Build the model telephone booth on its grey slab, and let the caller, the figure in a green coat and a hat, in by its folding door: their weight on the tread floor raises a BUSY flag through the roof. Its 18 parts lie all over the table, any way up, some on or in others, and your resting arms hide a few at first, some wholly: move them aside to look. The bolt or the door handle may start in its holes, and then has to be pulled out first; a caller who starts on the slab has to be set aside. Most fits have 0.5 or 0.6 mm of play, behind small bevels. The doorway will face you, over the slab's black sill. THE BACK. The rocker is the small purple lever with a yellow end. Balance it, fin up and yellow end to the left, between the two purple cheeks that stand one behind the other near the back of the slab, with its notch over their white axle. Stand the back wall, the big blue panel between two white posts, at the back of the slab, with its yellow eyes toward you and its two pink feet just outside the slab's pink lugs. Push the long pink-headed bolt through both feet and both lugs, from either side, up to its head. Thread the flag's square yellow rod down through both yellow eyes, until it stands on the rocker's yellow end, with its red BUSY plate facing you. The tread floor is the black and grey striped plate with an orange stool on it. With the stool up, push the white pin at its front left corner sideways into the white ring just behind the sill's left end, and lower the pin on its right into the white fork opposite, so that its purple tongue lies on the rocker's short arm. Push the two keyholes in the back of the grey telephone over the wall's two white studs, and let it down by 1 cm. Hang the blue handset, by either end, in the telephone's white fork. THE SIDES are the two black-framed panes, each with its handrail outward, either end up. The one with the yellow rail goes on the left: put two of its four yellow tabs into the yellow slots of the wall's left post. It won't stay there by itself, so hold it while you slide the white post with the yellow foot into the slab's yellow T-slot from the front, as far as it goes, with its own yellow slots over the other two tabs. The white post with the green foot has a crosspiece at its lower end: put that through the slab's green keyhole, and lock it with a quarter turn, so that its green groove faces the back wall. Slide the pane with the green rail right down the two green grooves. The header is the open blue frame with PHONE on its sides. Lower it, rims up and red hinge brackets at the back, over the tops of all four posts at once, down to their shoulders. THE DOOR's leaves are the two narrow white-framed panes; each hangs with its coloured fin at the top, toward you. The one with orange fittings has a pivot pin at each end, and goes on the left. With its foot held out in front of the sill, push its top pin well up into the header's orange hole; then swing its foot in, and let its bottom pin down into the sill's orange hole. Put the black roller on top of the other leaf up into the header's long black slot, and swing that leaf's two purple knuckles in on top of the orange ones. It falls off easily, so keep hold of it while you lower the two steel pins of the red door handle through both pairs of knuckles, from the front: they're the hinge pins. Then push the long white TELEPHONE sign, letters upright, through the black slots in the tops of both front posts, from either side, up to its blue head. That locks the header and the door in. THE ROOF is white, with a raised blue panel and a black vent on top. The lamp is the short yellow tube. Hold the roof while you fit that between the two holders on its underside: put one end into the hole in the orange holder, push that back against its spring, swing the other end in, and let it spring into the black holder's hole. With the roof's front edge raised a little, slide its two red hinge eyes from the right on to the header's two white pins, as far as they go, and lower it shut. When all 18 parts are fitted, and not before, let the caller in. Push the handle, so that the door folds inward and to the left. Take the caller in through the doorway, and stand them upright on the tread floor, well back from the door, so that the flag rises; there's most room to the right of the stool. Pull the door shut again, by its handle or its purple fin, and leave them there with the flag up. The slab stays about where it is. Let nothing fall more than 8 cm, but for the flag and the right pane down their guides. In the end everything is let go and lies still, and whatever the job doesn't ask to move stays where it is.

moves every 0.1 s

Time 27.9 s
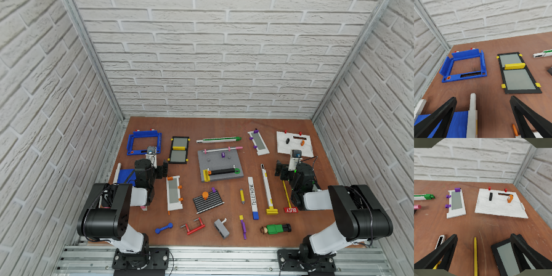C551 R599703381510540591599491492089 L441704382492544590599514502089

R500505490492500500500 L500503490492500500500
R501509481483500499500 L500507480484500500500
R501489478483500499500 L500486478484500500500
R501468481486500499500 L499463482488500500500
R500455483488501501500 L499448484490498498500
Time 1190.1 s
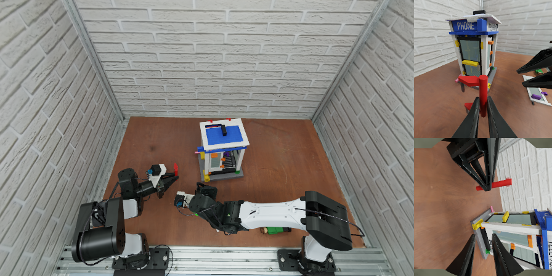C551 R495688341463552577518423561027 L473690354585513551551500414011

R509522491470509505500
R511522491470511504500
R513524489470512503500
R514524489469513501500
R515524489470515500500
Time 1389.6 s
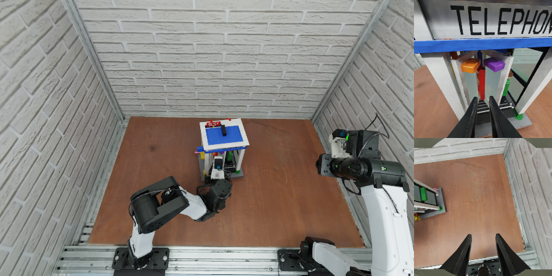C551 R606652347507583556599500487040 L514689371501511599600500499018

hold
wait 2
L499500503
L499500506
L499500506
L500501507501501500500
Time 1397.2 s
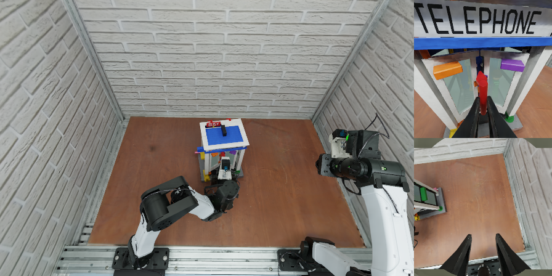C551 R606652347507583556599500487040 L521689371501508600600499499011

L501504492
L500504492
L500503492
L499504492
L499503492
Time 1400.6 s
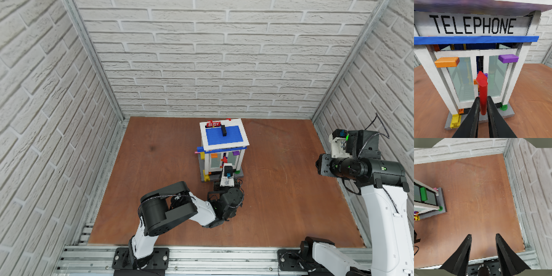C551 R606652347507583556599500487040 L523689364501509600600499499011

L498501500
hold
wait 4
L499501501500500501521
L498501501500500501521
L499500501500500501516
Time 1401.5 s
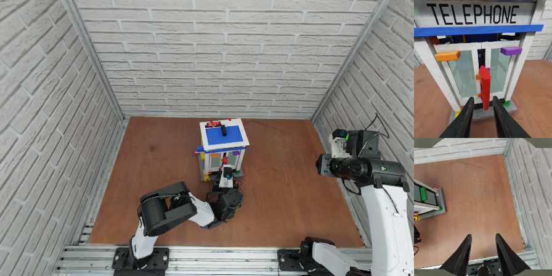C551 R606652347507583556599500487040 L522692363501511599600503498030

L503492502502500498500
L505489502503500496500
L505489503503500496500
L504490503503500496500
L504492502502500497500
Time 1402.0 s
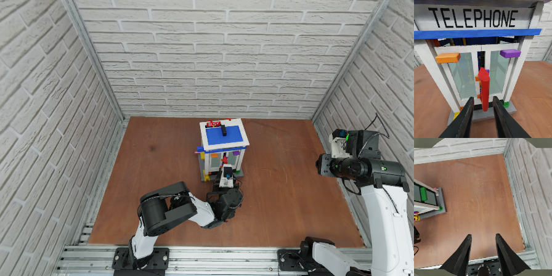C551 R606652347507583556599500487040 L522691363501510599600502498030

L501495497501499499500
L498498492501498500500
L494499486500496501500
L492500480500496501500
L489501473499495502540
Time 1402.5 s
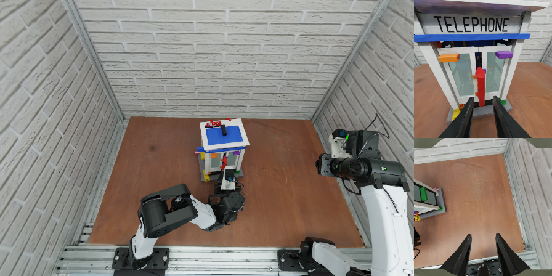C551 R606652347507583556599500487040 L524690360501509600600501499039

L484502468499494503540
L482497461499494504532
L481494459500494505511
L481494469500495505506
L481494474501495505500
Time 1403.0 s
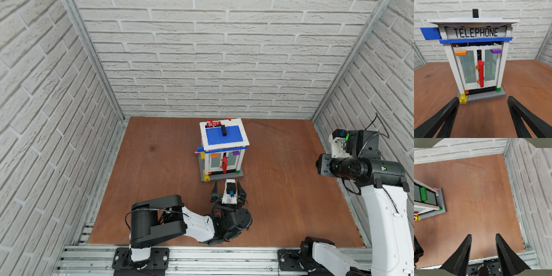C551 R606652347507583556599500487040 L524687345501510600600502498080

L482495478501496505500
L483495479501496504500
L486495484501497503500
L494488486501498500500
L502480486502500496500
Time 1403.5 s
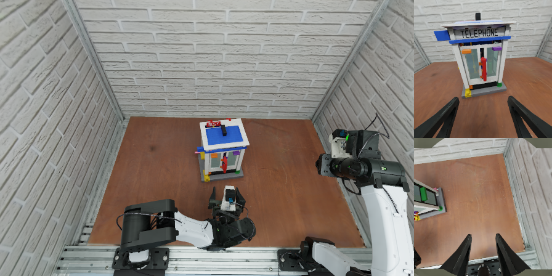C551 R606652347507583556599500487040 L523686339501511599600504498080

L502480488502500495500
L497485492502499497500
L492492498502497500500
L491494500502497501500
L492494500502497500500
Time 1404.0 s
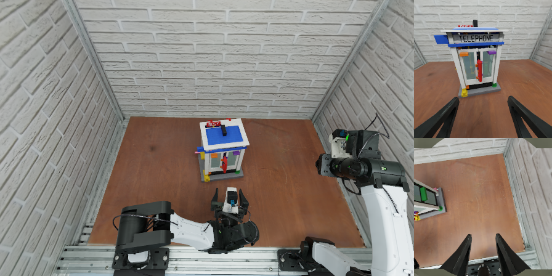C551 R606652347507583556599500487040 L525683337504510599600500496080

L492493500502497500500
L493494500501497500500
L494496500
L497498500
hold
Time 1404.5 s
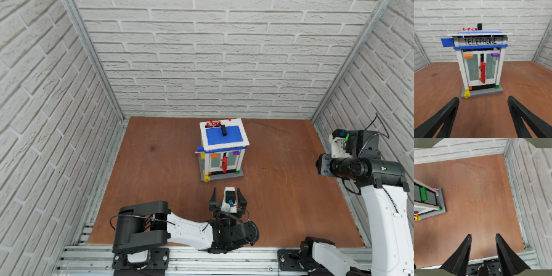C551 R606652347507583556599500487040 L522682337501509600600501499080

hold
hold
hold
hold
hold
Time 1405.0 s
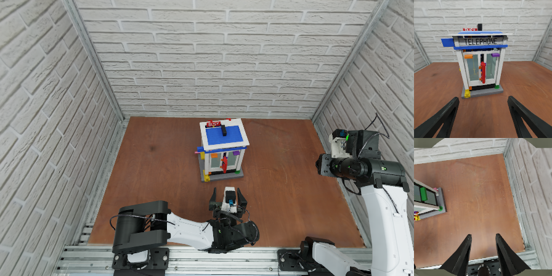C551 R606652347507583556599500487040 L523682337501509600600500499080

hold
hold
hold
hold
hold
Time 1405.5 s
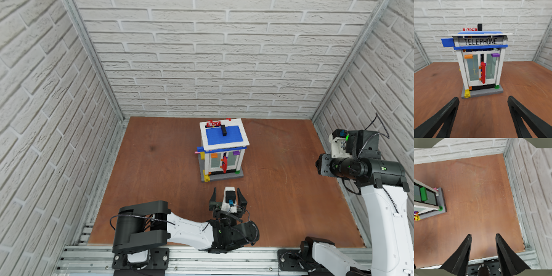C551 R606652347507583556599500487040 L523682337501509600600500499080

hold
hold
hold
hold
hold
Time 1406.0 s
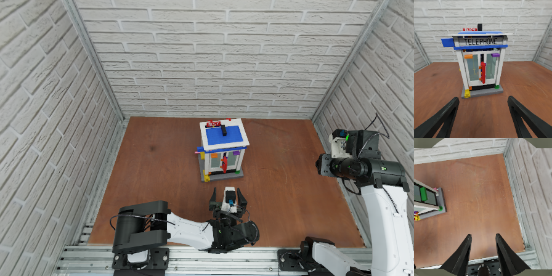C551 R606652347507583556599500487040 L523682337501509600600500499080

done
